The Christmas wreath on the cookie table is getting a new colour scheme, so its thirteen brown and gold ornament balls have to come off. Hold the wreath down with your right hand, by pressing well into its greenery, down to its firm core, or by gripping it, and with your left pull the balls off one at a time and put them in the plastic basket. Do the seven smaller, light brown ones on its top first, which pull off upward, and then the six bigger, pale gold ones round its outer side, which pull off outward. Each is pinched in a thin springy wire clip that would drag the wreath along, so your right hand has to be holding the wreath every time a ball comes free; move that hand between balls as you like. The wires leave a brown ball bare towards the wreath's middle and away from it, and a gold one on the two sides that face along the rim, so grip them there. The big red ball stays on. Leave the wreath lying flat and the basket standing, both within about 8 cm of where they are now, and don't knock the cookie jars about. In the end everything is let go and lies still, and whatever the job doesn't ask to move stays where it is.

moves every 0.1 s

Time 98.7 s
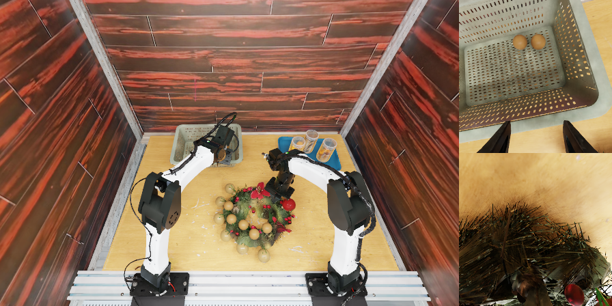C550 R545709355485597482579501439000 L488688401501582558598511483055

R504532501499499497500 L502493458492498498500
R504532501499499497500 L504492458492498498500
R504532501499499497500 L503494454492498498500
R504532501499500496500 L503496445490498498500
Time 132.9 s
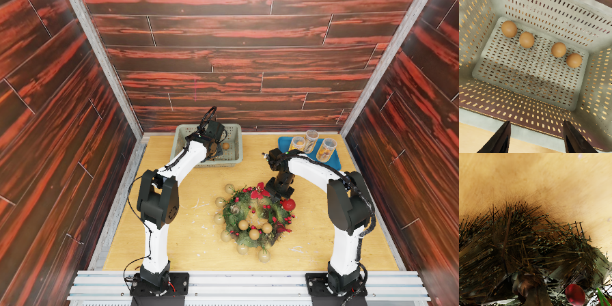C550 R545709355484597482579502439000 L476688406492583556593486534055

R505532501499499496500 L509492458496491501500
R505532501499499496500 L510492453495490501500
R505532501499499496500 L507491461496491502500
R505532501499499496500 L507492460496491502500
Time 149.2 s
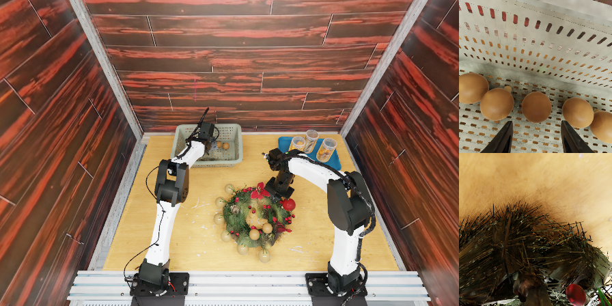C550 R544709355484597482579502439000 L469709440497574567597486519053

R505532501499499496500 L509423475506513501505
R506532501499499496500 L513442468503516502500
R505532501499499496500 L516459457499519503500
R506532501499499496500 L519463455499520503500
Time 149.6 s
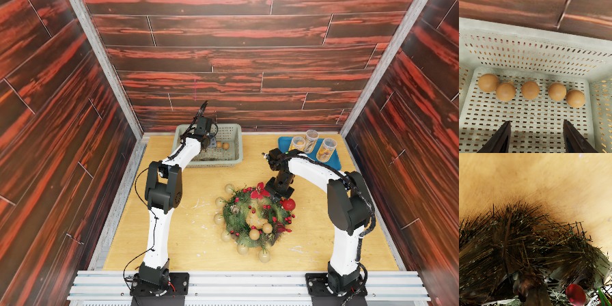C550 R544709355484597482579502439000 L471695431503573568599489508056

R506532501499499496500 L517468468501516502500
R506532501499499496500 L518470468501517502500
R506532501499499496500 L519474464501518502500
R505532501499499496500 L520477459500519503500
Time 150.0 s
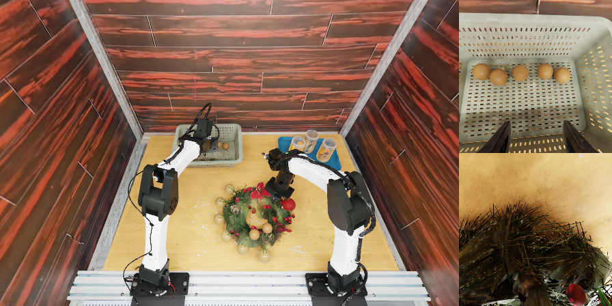C550 R544709355484597482579502439000 L475692421510576564599492494056

R505532501499499496500 L524476456501521503500
R506532501499499496500 L525475456502523502500
R506532501499499496500 L522478460502521502500
R506532501499499496500 L522480460502522502500
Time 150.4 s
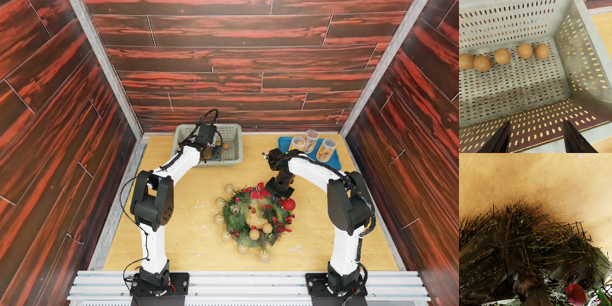C550 R544709355484597482579502439000 L481691408518578560597496476056

R505532501499499496500 L522481459501522503500
R506532501499499496500 L520483462501520502500
R506532501499499496500 L521483460501521502500
R506532501499499496500 L521484457500523502500
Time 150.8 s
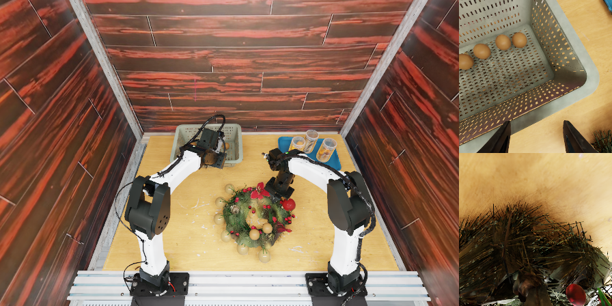C550 R544709355484597482579502439000 L487690398525580554591500459056

R506532501499499496500 L518485461500520502500
R506532501499499496500 L519484459500522502500
R506532501499499496500 L519486456500523502500
R506532501499499496500 L516487460499520502500
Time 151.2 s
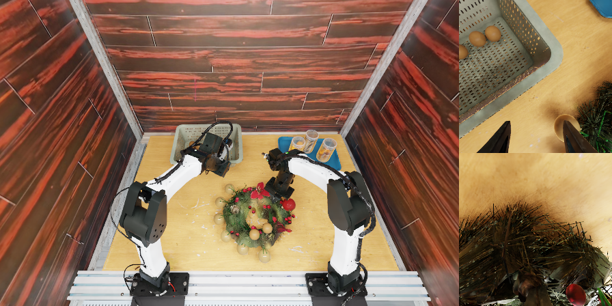C550 R544709355484597482579502439000 L492689387531583547582502442056

R506532501499499496500 L518487457499521502500
R506532501499499496500 L519487456499522502500
R505532501499499496500 L515489459499520502500
R506532501499499496500 L516489457499521502500
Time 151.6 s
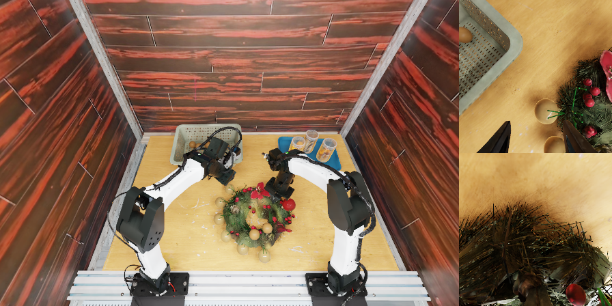C550 R544709355484597482579502439000 L497689377535585539570504428056

R506532501499499496500 L516489455498522502500
R506532501499499496500 L514490458498519501500
R505532501499499496500 L516490455498520501500
R506532501499499496500 L515490453498521502500
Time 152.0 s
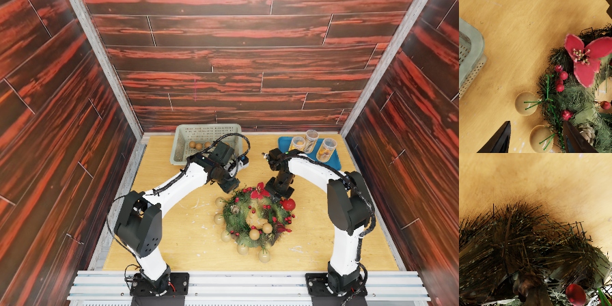C550 R544709355484597482579502439000 L502688366537588531556505417056

R506532501499499496500 L514490457498519501500
R506532501499499496500 L515490454497520501500
R506532501499499496500 L514490452497520502500
R505532501499499496500 L512490455497519502500
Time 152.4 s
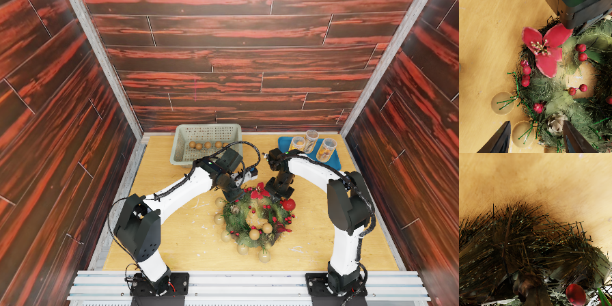C550 R544709355484597482579502439000 L508689355537591521539505408056

R506532501499499495500 L514489452497519501500
R506532501499499496500 L514488453497519501500
R506532501499499496500 L514487454497519500500
R506532501499499495500 L516487452497519500500
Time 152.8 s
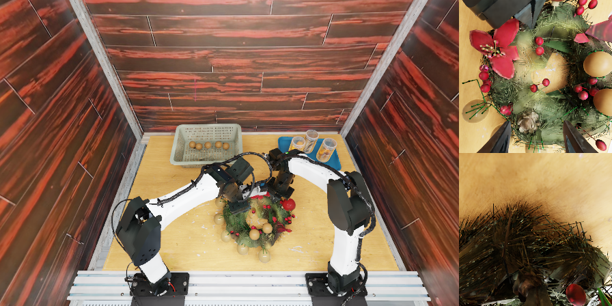C550 R544709355484597482579502439000 L513690342534593511522504403056

R506532501499499495500 L516486453498518500500
R506532501499499496500 L517485451498518499500
R506532501499499496500 L512485464498513498500
R506532501499499496500 L510493467498512498500
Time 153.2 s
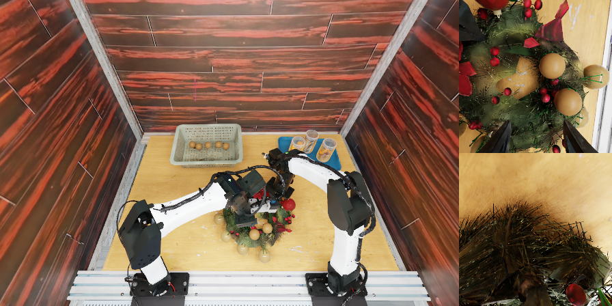C550 R544709355484597482579502439000 L518690329532595504506502400056

R506532501499499496500 L511501467498512499500
R506532501499499496500 L512507464498513499500
R506532501499499496500 L509508469497511500500
R506532501499499495500 L503515481497507499500
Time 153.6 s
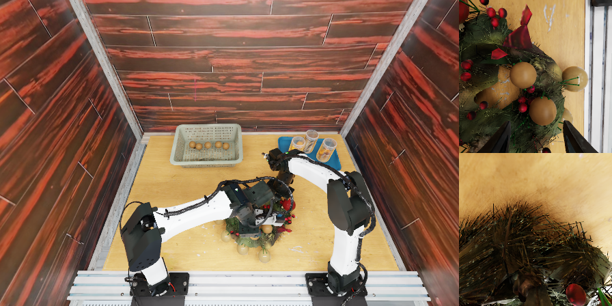C550 R544709355484597482579502439000 L522692320531595500495501400056

R506532501499499496500 L501518491498504498500
R506532501499499496500 L500522494498503498500
R506532501499499495500 L502518495498503498500
R506532501499499496500 L504514496498503497500
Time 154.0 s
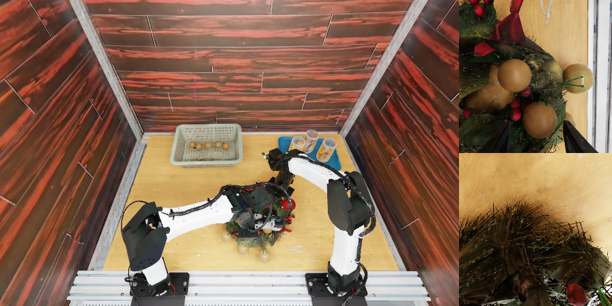C550 R544709355484597482579502439000 L521699320530595499494501400056

R506532501499499496500 L504511496498503497500
R506532501499499496500 L502510495498503497500
R506532501499499495500 L502509494498503497500
R506532501499499495500 L501509494498503498500
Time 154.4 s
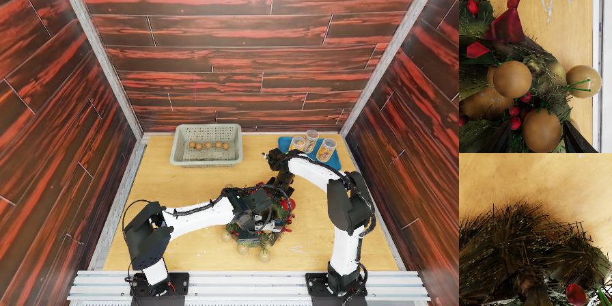C550 R544709355484597482579502439000 L522702320531595499493501400056

R506532501499499496500 L501509494498503498500
R506532501499499496500 L501507494498502498500
R506532501499499496500 L500505493497502498500
R506532501499499495500 L500502494497502498500
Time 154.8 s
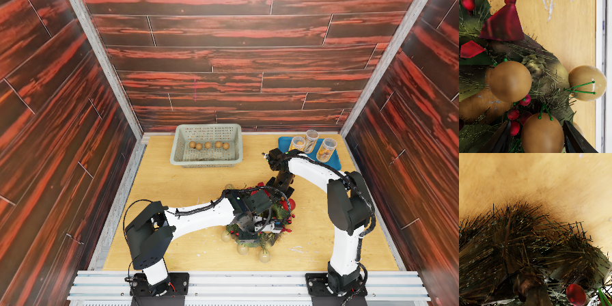C550 R544709355484597482579502439000 L522704320531595499493502400056

R506532501499499495500 L500501494497502498500
R506532501499499496500 L500501493497502499500
R506532501499499496500 L500501493497502499500
R506532501499499495500 L500501494498502499500
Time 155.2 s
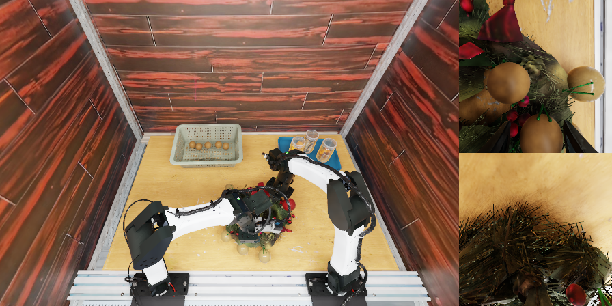C550 R544709355484597482579502439000 L522704319531595498493501400056

R506532501499499495500 L499500495
R506532501499499496500 L500499497
R506532501499499496500 L501498499
R506532501499499495500 L501497500
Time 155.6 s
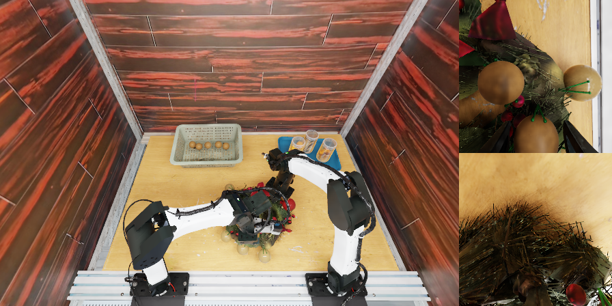C550 R544709355484597482579502439000 L522705318531595497492499400056

R506532501499499495500 L501497501
R506532501499499496500 L500497501
R506532501499499496500 L500497501
R506532501499499495500 L500497501
R506532501499499495500 L500497501
R506532501499499496500 L500497501
R506532501499499495500 L500498500
R506532501499499495500 L500498500
R506532501499499495500 L500498500
R506532501499499496500 L500498501
R506532501499499495500
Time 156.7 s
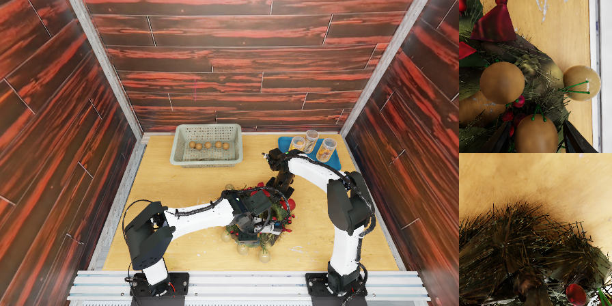C550 R544709355484597482579502439000 L522704318532595497491500400056

R506532501499499495500
R506532501499499495500
R506532501499499496500 L500500500500500500495
R506532501499499496500 L500500500500500500495
R506532501499499495500 L500500500500500500490
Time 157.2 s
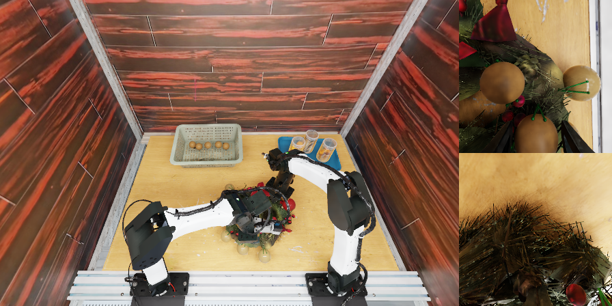C550 R544709355484597482579502439000 L522704318532595497491500400050

R506532501499499495500 L500500500500500500490
R506532501499499495500 L500500500500500500490
R506532501499499495500 L500500500500500500490
R506532501499499495500 L500500500500500500490
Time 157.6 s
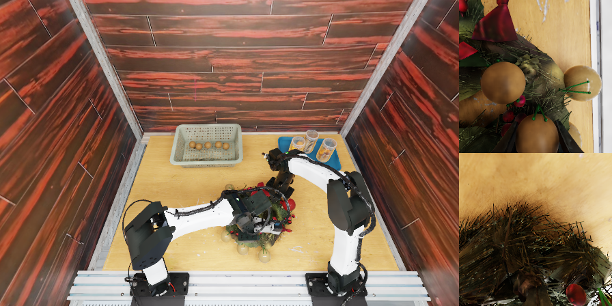C550 R544709355484597482579502439000 L522704319532595497491500400038

R506532501499499496500 L500500500499500500490
R506532501499499496500 L500500499499500500495
R506532501499499495500 L500500499499500500495
R506532501499499495500 L500491499499500500495
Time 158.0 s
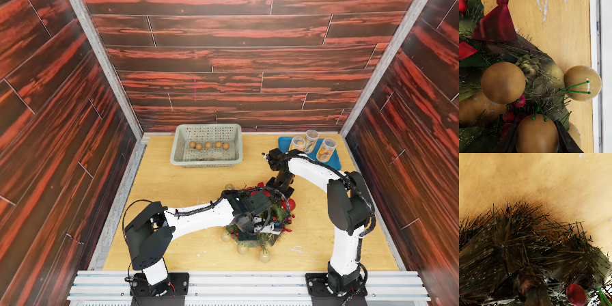C550 R544709355484597482579502439000 L522704319532595497491500400037

R506532501499499495500 L500482499499500500505
R506532501499499495500 L500468500500499500500
R506532501499499495500 L501455502500498499500
R506532501499499495500 L495448517501492497500
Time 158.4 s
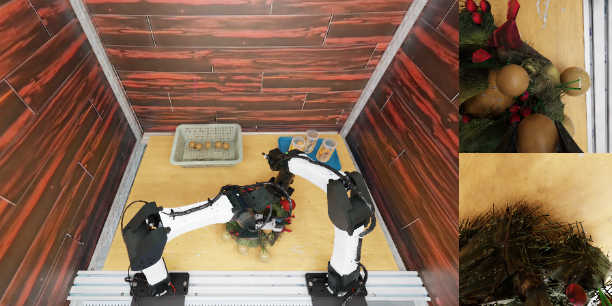C550 R544709355484597482579502439000 L523695319533594498492501400037

R506532501499499495500 L489449530501487497500
R506532501499499495500 L481468540500483499500
R506532501499499495500 L479484542499482500500
R506532501499499495500 L480495540499483500500
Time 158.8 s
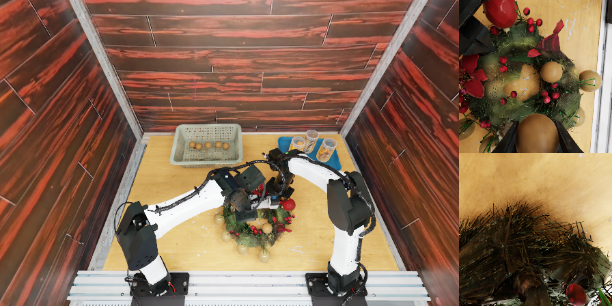C550 R544709355484597482579502439000 L519684332537593505507503400037

R506532501499499495500 L487498529499488500500
R506532501499499495500 L491498532501487499500
R506532501499499495500 L492499537501486498500
R506532501499499495500 L490501544502483498500
